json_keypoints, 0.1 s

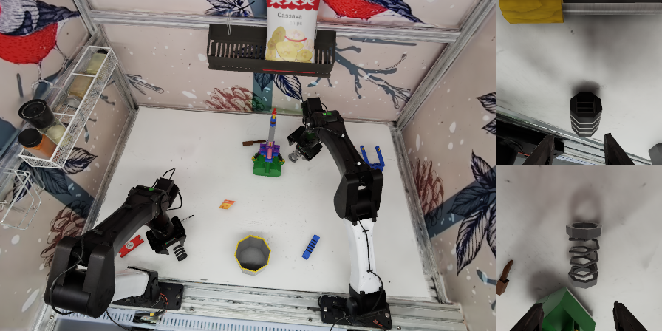R 517 -135 82, 22 20 -95, -64 -71 -30, 59. L 134 250 59, -24 -16 -96, 61 -80 -2, 42. Camera -92 14 935, 53 3 -85, 8 -100 1
{"right": {"points": [491.1, -159.7, 196.7, 542.4, -107.2, 93.8, 491.9, -163.6, 70.4]}, "left": {"points": [161.8, 269.3, 173.6, 152.2, 225.8, 57.9, 114.8, 275.0, 59.1]}}

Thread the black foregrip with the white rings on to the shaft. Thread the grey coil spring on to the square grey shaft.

{"right": {"points": [496.5, -155.0, 161.2, 544.3, -102.0, 56.7, 493.7, -160.0, 34.8]}, "left": {"points": [164.8, 265.7, 156.2, 157.9, 221.7, 40.5, 120.6, 271.5, 40.6]}}
